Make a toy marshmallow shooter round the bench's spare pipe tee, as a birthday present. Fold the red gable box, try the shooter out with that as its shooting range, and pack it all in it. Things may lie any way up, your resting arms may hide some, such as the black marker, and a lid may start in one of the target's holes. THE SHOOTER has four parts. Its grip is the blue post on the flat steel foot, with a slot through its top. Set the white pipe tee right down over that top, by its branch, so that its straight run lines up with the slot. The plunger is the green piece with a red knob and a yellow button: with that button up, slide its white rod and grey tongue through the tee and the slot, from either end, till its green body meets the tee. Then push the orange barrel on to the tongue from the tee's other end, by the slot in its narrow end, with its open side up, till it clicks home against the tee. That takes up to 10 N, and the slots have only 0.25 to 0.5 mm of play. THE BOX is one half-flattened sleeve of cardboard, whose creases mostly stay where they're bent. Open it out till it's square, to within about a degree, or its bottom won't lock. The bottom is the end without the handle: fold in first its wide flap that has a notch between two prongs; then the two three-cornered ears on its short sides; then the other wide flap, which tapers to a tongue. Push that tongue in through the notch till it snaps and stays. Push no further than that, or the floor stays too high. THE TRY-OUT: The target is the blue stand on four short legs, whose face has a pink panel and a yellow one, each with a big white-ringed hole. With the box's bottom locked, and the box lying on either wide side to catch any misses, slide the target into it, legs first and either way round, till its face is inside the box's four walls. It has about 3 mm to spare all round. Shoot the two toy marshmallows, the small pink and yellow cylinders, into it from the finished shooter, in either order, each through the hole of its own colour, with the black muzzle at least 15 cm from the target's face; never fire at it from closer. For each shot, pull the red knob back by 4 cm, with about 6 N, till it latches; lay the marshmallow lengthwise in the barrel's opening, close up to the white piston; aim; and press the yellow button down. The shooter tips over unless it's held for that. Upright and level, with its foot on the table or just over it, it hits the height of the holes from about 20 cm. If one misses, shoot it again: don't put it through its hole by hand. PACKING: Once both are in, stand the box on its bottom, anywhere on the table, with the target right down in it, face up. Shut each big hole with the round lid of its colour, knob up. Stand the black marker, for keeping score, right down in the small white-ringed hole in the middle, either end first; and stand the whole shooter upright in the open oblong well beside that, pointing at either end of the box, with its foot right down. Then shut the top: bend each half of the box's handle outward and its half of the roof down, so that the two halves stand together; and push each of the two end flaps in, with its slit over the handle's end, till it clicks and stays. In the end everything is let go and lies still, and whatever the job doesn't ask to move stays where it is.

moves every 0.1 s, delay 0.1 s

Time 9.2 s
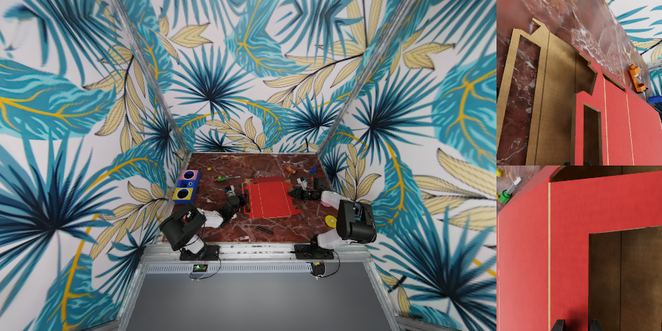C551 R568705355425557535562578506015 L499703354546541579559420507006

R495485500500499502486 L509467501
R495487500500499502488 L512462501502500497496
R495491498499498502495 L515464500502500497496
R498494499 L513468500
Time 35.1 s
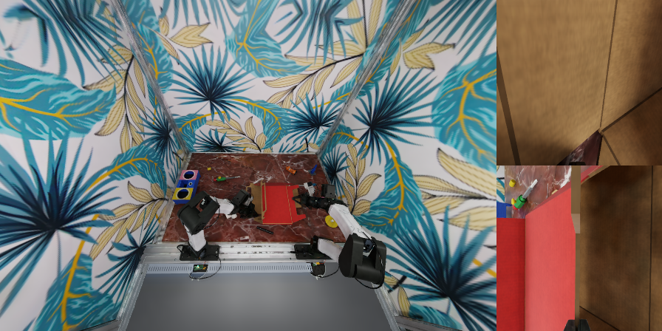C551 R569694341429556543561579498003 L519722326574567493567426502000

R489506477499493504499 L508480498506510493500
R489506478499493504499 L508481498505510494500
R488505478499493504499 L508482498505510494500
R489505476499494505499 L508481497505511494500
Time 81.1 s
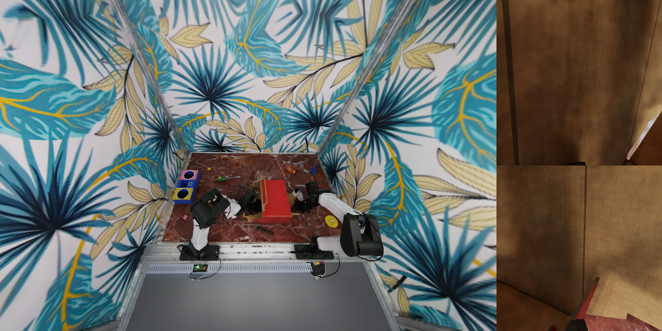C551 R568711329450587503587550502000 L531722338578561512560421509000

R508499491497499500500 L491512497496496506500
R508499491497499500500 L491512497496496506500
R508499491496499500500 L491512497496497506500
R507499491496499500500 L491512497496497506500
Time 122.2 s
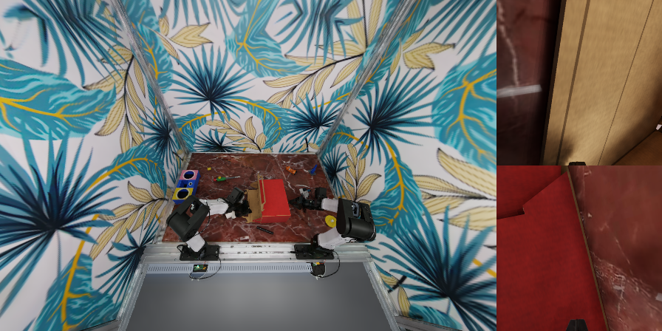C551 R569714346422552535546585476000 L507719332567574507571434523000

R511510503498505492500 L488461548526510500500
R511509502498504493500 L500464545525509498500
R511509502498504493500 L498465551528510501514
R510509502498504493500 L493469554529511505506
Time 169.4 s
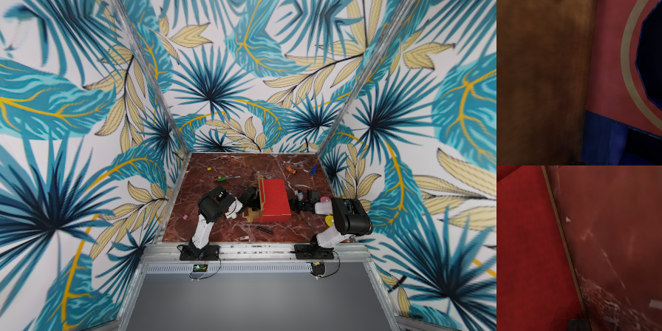C551 R563721346427557538551582473000 L534722346584551518550414513000

L471486498503502499500
L477485496503504498500
L478487494503504499500
L475488492502504499500
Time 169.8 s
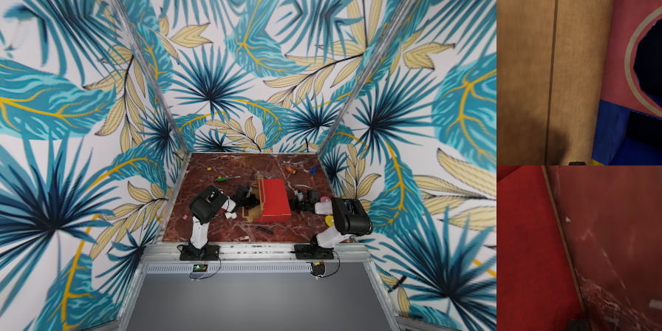C551 R563721346427557538551582473000 L524720347584551520549414514000

L481489495502503499500
L485490495502503499500
L487491494502504499500
L485492494501503500500
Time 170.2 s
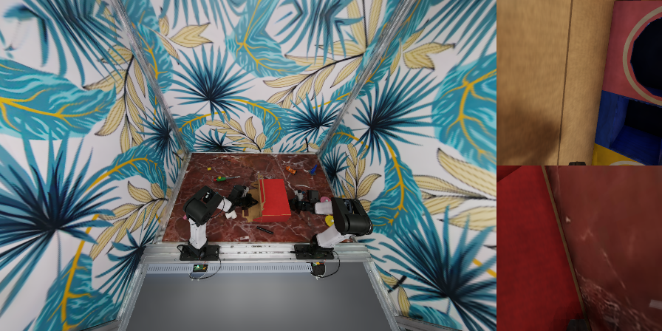C551 R563721346427557538551582473000 L519718347584551519549414513000

L486491495502503500500
L488492494502503500500
L488493494502503499500
L487493494
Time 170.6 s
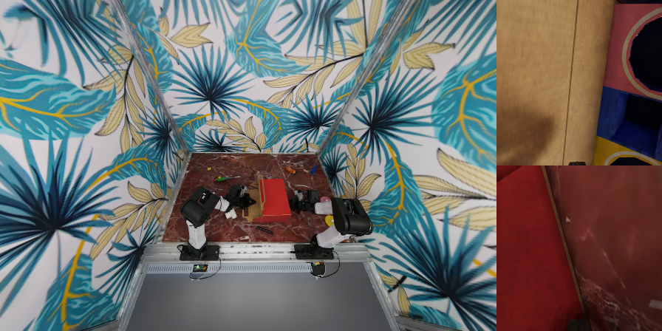C551 R563721346427557538551582473000 L515717347584551519549414513000

L488493495
L492492495
L496493494502503499500
L497494494
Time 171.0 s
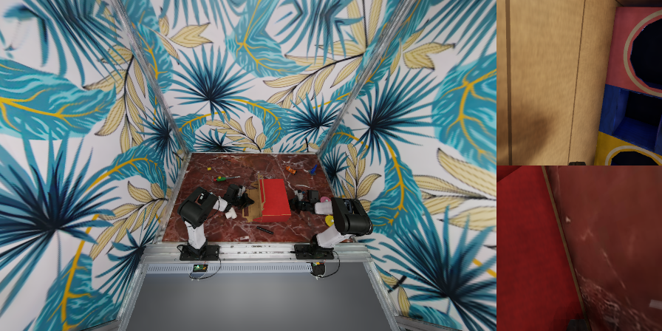C551 R563721346427557538551582473000 L513717347584550519549414513000

L497495494
L497494495
L497494495
L497494495
L497494495
L497494495
L497495497
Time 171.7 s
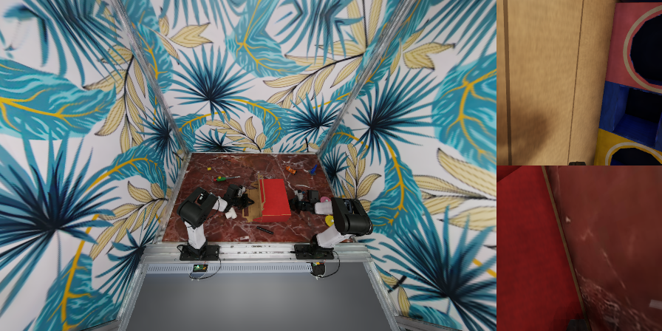C551 R563721346427557538551582473000 L513716346584550518549414512000

L498497498
hold
hold
hold
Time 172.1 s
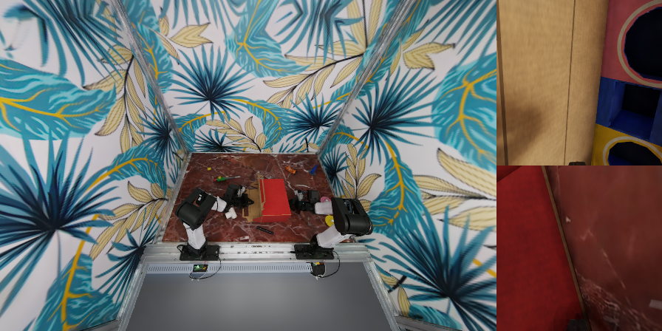C551 R563721346427557538551582473000 L512715346585550518549413510000

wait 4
R508495500 L494487502504501503500
R515491500 L489473504508502506500
R515489501 L489471505509502506500
R522482513504498496500 L484476505513504509514
R527479520506495492500 L478487503514505514507
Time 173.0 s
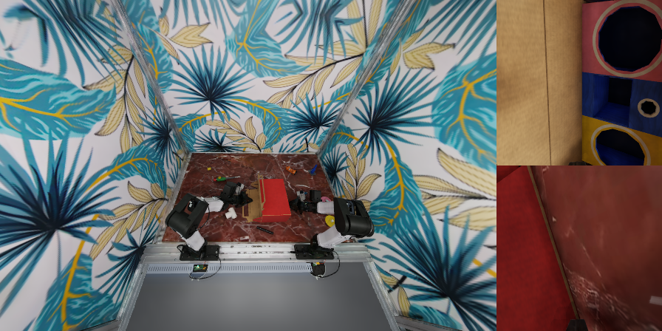C551 R567721346428558537550581470000 L509706346584550520550414502001

R521482517505495493500 L480497502510503513500
R523485517505494491500 L482497502511504513504
R524491515503493488500 L482498502512505513508
R528490522503493486500 L480497502512505513500
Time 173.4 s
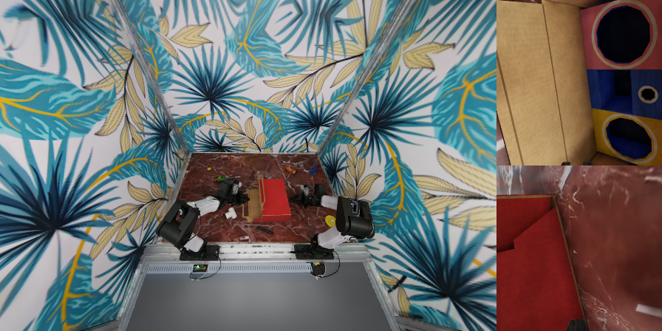C551 R573715353430560538557579478000 L503704345580556522559420490010

R534491526504493484514 L479494502514506512507
R534493525503492483508 L480494501514507513507
R536494524503492482500 L480496500514507513500
R526497514501494486500 L486497501510505510500
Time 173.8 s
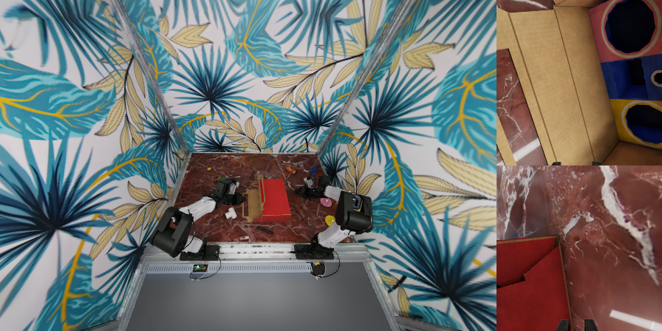C551 R582711363436567538568572487009 L497702344575561525566428477019

R526496514501494485511 L485498501509506511507
R529496516501494485511 L483499500509507512507
R536492525503494483506 L480498499511507513500
R529494518502496486500 L486496501510506510500
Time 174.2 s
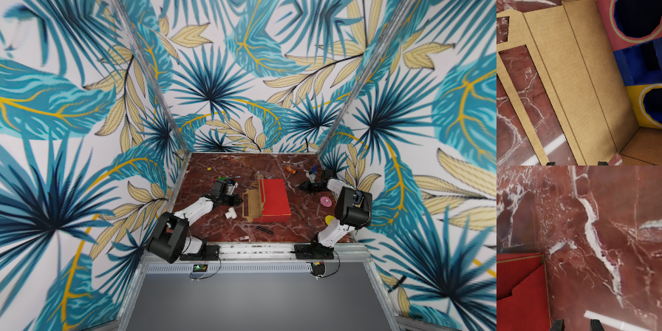C551 R589708370442573537577564495017 L492702342571566525570437466026

R529494517502495486513 L485497499509506510506
R530495518501494485513 L483499497509507511506
R536492526503494483507 L480499496510508512500
R528494518502495486500 L485499498508507510500
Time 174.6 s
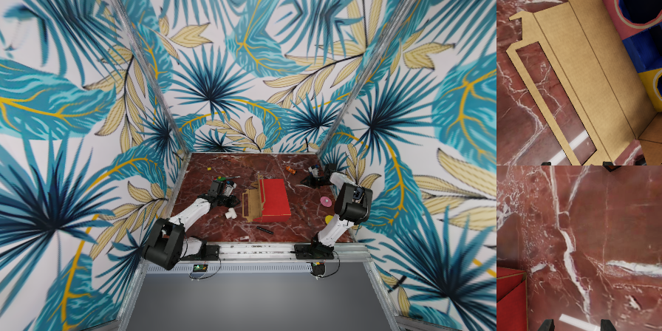C551 R597705377450578537584554502030 L487701340567569527572447456031

R530493517502496486513 L485501495507507511506
R531493518501495485513 L483502493507508512506
R537491526503494483507 L480500492509509513500
R530493518502496486500 L485500495506507510500
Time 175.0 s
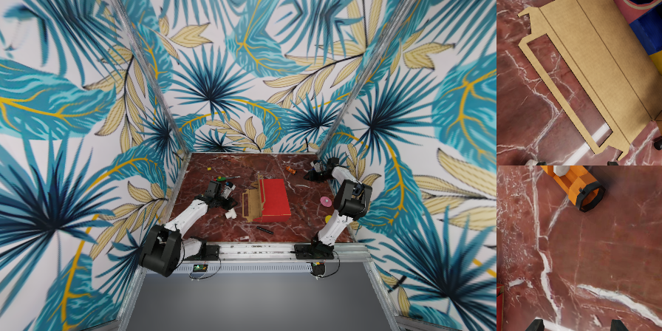C551 R604702385457582539590543509042 L483700338563573528573457446037

R531494517502496486508 L485503492505508511507
R532494518501495485508 L483504490505509512507
R538491526503494483500 L479502489507510513500
R531493518502496486500 L484501492505508510500
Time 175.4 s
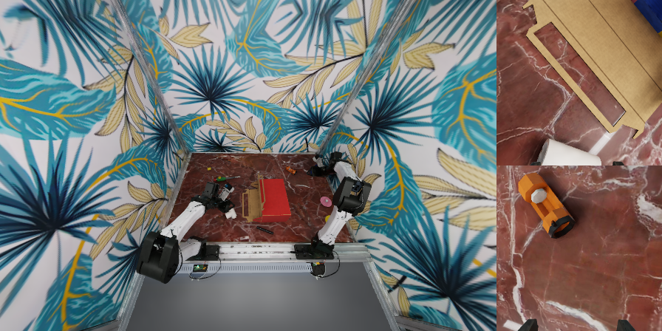C551 R612699393466585541594530516050 L479700335559576528571468437043

R530494516501496486500 L484503489504509511509
R532493518501496485500 L482505485504511512509
R535492523502496484500 L481503484505512513505
R535492521502496485500 L480503482505513513507
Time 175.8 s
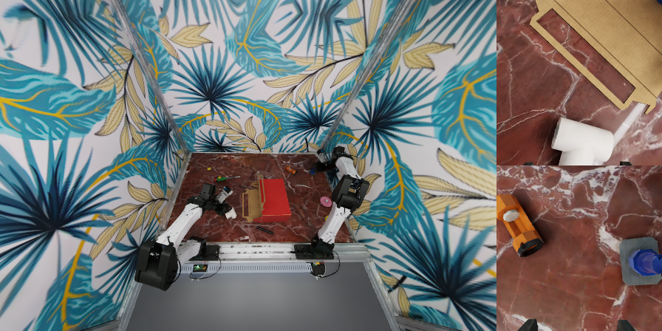C551 R620696401474586543596517523050 L474699332555579528567479429052

R532494516501496486500 L481506481503513513507
R529495513500497487500 L482507481501512512500
R524497509499498489500 L485507484500510511500
R517500503498499493500 L487506484500509510500
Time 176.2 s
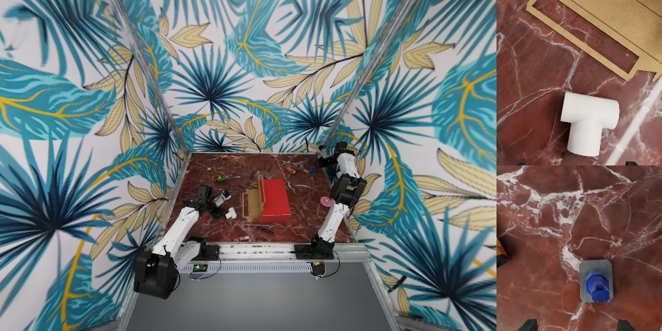C551 R627693408482587546596505528050 L469699328550582527559490420058

R513502499498500495500 L488505485500508509500
R510503497498501497500 L489504487500507508500
R510502498499502497500 L490505488499506507500
R510502498499502497500 L490506488498506507500
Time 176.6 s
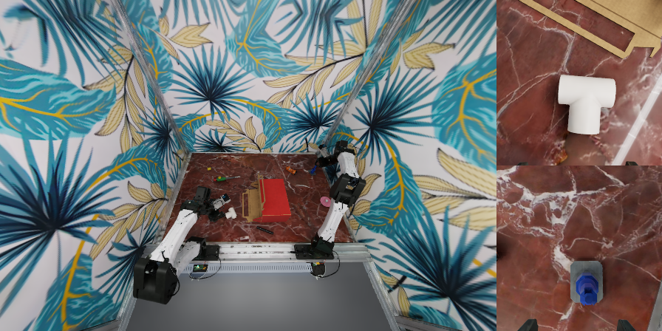C551 R628693409484587546595502530050 L467699324547585526553497415058

R510502498499502497500 L490506488498505506500
R510502498499502497500 L491505488498505506500
R510502498499502498500 L493505490498504505500
R510502498499502498500 L495505492497502504500
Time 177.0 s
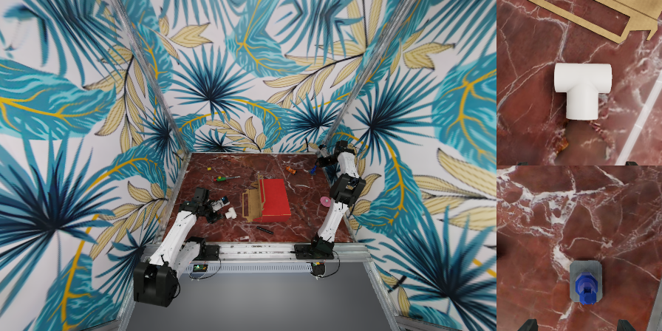C551 R629693409484588546595502530050 L465699322545586525548500412058

R509502498499502498500 L496505495497501503500
R509502499499502498500 L496505496496500503500
R508502499499502498500 L497505496497499502500
R508502499499502498500 L497505497496499502500
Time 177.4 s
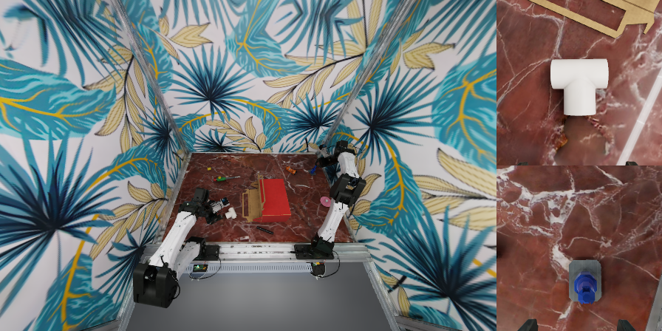C551 R629693409484588546595502530050 L464699321544587524546501411058

R508502499499502498500 L497504497497499502500
R508502499499502498500 L497504497497499502500
R508502499499502498500 L497504497497499502500
R508502499 L497504497496499502500
R506501499 L497504497496499502500
R504501500 L497504497497499502500
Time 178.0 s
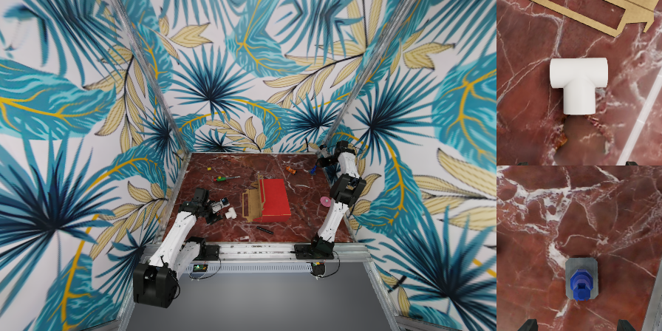C551 R630693409486588545596501529050 L464699321544587524546501411058

L497504498497499502500
L497504498497499502500
L497504498497499502500
L497504498497499502500
R500512502500499499500 L504517502497499501500
R499522503500498499500 L510529506497499501500
